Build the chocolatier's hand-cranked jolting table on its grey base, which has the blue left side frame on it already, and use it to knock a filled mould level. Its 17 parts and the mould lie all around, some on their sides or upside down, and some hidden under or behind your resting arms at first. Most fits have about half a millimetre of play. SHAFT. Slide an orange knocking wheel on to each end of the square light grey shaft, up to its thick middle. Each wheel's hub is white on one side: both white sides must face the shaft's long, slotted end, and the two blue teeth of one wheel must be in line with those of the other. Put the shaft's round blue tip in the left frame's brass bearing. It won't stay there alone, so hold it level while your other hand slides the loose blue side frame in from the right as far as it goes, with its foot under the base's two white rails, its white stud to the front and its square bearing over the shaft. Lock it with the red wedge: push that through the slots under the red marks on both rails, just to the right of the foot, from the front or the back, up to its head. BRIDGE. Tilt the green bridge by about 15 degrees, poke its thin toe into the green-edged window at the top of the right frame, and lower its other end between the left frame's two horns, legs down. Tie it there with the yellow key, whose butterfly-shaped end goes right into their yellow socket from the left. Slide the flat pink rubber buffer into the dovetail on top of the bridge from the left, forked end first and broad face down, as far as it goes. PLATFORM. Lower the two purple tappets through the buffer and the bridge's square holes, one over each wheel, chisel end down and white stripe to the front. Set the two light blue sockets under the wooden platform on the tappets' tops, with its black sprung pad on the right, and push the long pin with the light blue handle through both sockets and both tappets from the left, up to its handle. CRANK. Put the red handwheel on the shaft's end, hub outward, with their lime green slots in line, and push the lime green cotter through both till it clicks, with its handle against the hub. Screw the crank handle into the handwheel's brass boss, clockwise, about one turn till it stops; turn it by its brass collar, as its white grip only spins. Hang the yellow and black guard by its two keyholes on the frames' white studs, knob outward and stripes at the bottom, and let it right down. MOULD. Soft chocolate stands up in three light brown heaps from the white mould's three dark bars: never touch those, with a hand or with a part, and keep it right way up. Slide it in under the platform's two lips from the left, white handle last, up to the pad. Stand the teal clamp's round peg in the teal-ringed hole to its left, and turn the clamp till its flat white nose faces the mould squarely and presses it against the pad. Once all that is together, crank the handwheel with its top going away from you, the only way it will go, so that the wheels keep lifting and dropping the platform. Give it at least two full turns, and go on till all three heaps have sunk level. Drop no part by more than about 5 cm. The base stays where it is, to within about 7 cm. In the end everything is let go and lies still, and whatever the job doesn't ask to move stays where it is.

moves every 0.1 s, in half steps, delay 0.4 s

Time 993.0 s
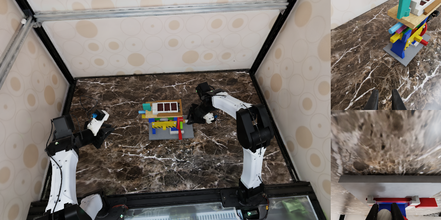C557 R528725373452588496506499400015 L443683344559552562573500431019

R500490500506500500500
R500490500506500500500
R500490500506500500500
R500490498
R502490498
R502492500
R500492500
R500492498
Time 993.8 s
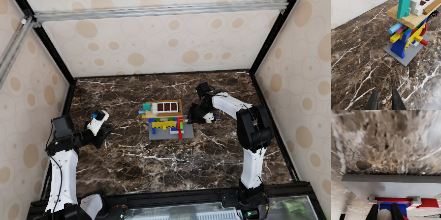C557 R528725373453588498506501400015 L443683344559552562573500431019

R500492498
R500494498
R500494500
R498496498
R498496498
R496496498
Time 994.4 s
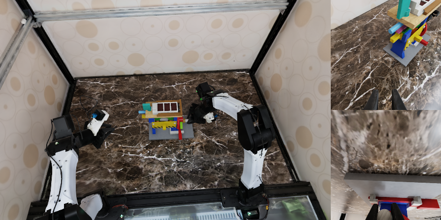C557 R528724374453588500505503400015 L443683344559552562573500431019

R498496498
R498498498
hold
R498498498
R496498498
R496498498
R496498500
hold
R501500490496500500500
R504502478492498499500
R505510458482498497500
R508520438474496494500
R509524428470496496500
R510526416468496496500
R508522418472494496500
R507518426476494494500
R504514438480494495500
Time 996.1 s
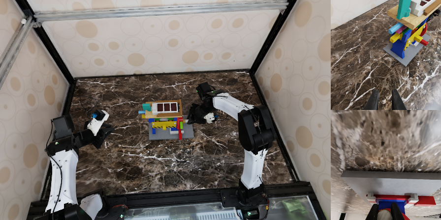C557 R528724371452588497505500400015 L443683344559552562573500431019

R504514446484496495500
R501514454486496495500
R501516462490496495500
R498512466492496495500
R498508468494496496500
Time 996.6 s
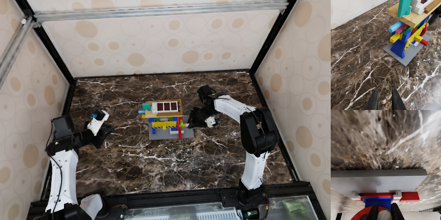C557 R528722365450586493506495400015 L443683344559552562573500431019

R498506478498498496500
R497504490504498496500
R497500488
R495498486502498498500
R493490481500496500500
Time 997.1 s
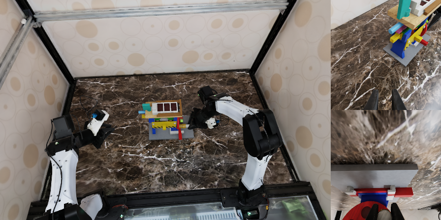C557 R528721364450586494506496400015 L443683344559552562573500431019

R490484477500496504500
R487478481502496504500
R487480489504496504500
R486482497504498504500
R486482501506498504500
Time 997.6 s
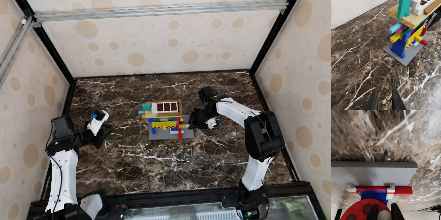C557 R528719363450586497506499400015 L443683344559552562573500431019

R486478505508498505500
R487482507506498502500
R487486511506498502500
R485482515508498503500
R487480517510500501500
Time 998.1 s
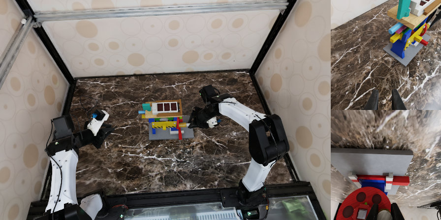C557 R528714362447585500505503400015 L443683344559552562573500431019

R489480519510500499500
R493488514506500496500
R497494512504500494500
R499498510504500494500
R502502506503500492500
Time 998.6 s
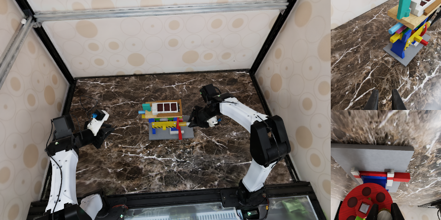C557 R528713363448585500505504400015 L443683344559552562573500431019

R504506502501500490500
R506510500499500490500
R506508500499500490500
R506508500499500490500
R506508500499500490500
R506508500499500490500
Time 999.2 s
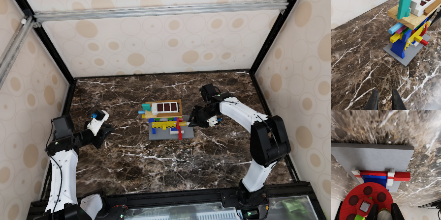C557 R528712363448586501505504400015 L443683344559552562573500431019

R506508502499500490500
R506508502499500492500
R506510500499500492500
R506512500496500494500
R506512500
R506512500
R504512500
R504510500
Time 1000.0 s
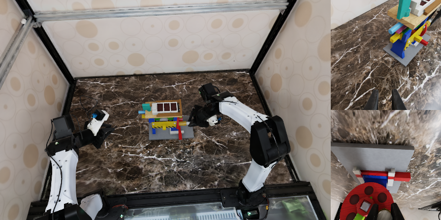C557 R528712363451587501505504400015 L443683344559552562573500431019

R504510500
R504510500
R502508500
R502506500
R502506500
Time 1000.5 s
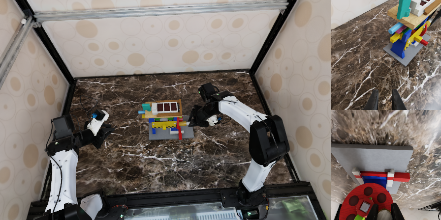C557 R528712363451587500505503400015 L443683344559552562573500431019

R502504500
R502504500
R493488510508500503500
R485472519514498507500
R480456535521500512500
R472442550529500516500
R474438554529500516500
R476438558529500514500
R476436562529502514500
R475436566529502514500
R475442564527502514500
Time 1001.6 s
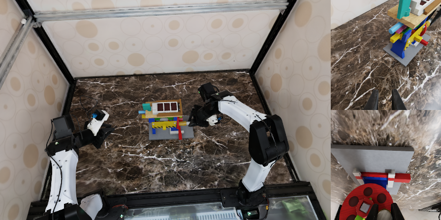C557 R528712363452588500506504400015 L443683344559552562573500431019

R475448564527502516500
R477452567527502516500
R479450571527502514500
R481454569525504514500
R483458565521504512500
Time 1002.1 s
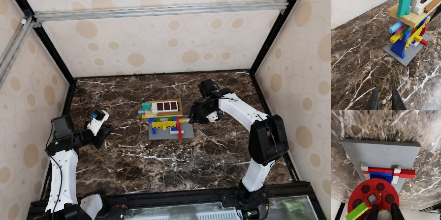C557 R528709366453588502506506400015 L443683344559552562573500431019

R486464559519504511500
R489476543511502509500
R488476553517504509500
R489472573525504510500
R489474575525504510500
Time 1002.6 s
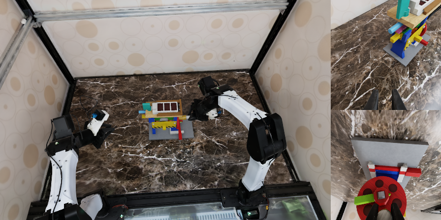C557 R528707370453588504506508400015 L443683344559552562573500431019

R491476574523504510500
R491480570522506508500
R494484564520506507500
R496488562518506505500
R498494562516506505500
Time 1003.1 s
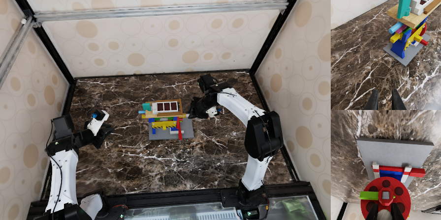C557 R527707372453588504507508401015 L443683344559552562573500431019

R498500560514506503500
R501502550512506503500
R501504540508504503500
R500502526504504502500
R499498516500502504500
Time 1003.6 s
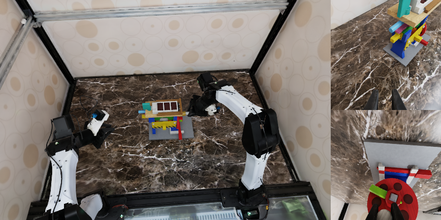C557 R527708376454589503507507400015 L443683344559552562573500431019

R497496508498502504500
R496496506
R494494502498500506500
R492494497495500508500
R492492495495500508500
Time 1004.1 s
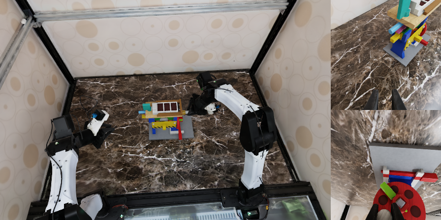C557 R527710377455589503506506400015 L443683344559552562573500431019

R492494497495500508500
R492494499495500508500
R492494499497500508500
R492494499497500508500
R492496501497500508500
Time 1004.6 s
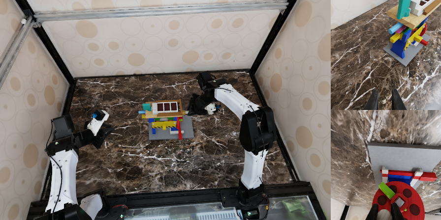C557 R527709377454589502506505400015 L443683344559552562573500431019

R494496502500500506500
R494496502
R494496502
R494496504
R496496504
